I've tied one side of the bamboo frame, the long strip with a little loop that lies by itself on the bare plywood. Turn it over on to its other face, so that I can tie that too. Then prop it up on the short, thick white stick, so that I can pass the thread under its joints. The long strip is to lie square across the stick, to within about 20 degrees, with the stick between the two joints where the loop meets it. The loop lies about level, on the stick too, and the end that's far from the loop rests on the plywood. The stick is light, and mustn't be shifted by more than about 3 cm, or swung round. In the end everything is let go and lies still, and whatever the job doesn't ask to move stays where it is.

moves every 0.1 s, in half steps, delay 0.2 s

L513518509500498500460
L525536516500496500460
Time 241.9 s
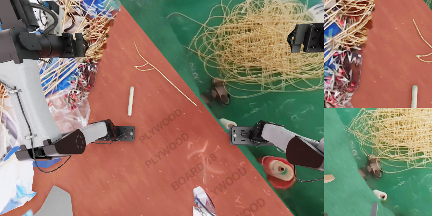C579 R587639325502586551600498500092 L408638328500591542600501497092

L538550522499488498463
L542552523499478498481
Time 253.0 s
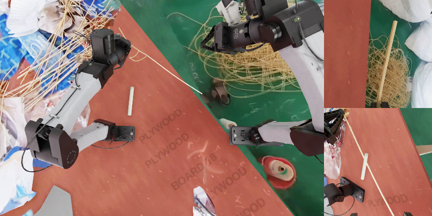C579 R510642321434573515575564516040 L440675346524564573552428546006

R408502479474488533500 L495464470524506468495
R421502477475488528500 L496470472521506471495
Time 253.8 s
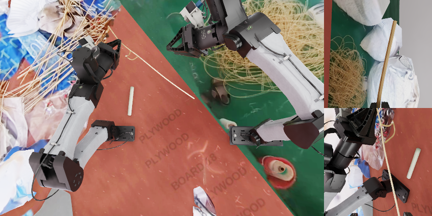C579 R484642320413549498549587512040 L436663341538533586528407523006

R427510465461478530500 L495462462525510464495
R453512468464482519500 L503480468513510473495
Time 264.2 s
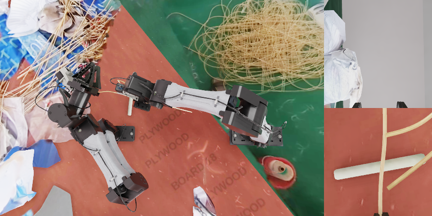C579 R446698291447584511524503597003 L423649313546493589495400494032

R512536492502502491497
R510530493502502493497
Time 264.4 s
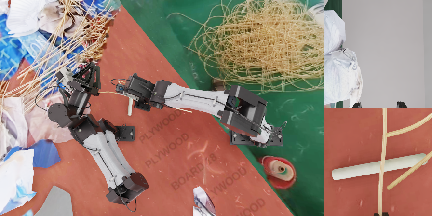C579 R446699291447584511524503597003 L423649313546493589495400494032

R510528493500502494497
R511528495500502494497
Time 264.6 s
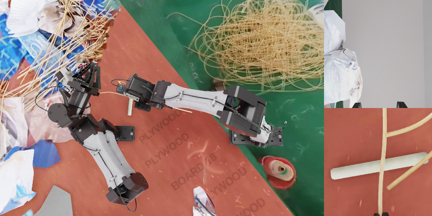C579 R446700291447584511524503597003 L423649313546493589495400494032

R511528495500502494497
R509524495
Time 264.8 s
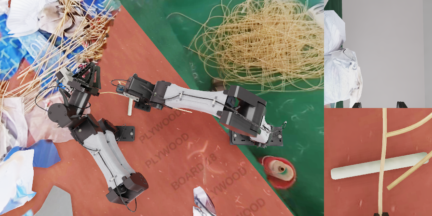C579 R446700291447584511524502597003 L423649313546493589495400494032

R505514496
R502506499
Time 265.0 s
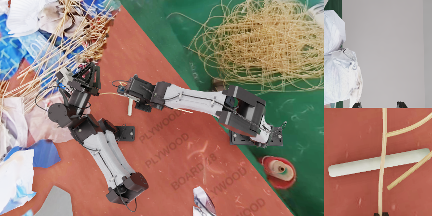C579 R447703290449585511524502597003 L423649313546493589495400494032

hold
hold
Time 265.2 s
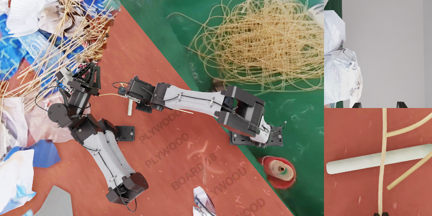C579 R447703290449586511524501597003 L423649313546493589495400494032

R495512491
R489526484
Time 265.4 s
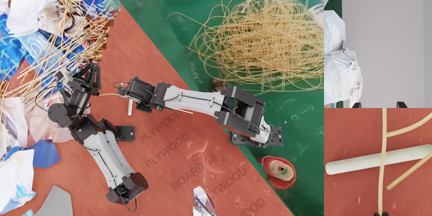C579 R447703290449586512524501597003 L423649313546493589495400494032

R488536481498500499497
R493540481
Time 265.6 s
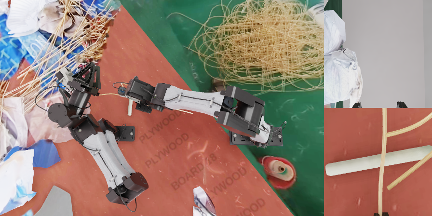C579 R446704290448585512524501597003 L423649313546493589495400494032

R494532487
R495522491496500501497
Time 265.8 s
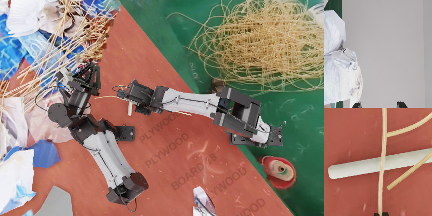C579 R446707288449585511524501597003 L423649313546493589495400494032

R496512495
R499514496
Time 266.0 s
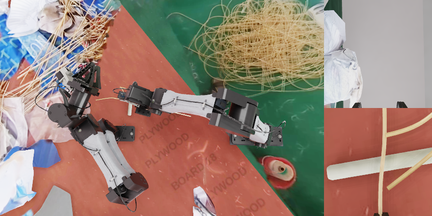C579 R445710287449585511524502597003 L423649313546493589495400494032

R499516498
R501518498
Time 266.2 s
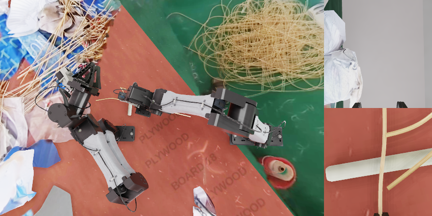C579 R445711287449585511524502597003 L423649313546493589495400494032

R501520498
R501516498
